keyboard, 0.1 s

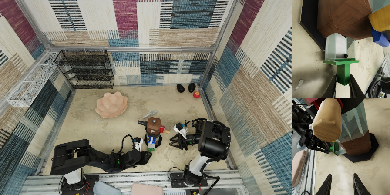R 146 810 322, -92 40 3, 23 47 85, 35. L 7 867 267, 70 57 42, 69 -70 -21, 20. Camera 893, -1 77 64, 100 1 0

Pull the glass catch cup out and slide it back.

L> s1 x5
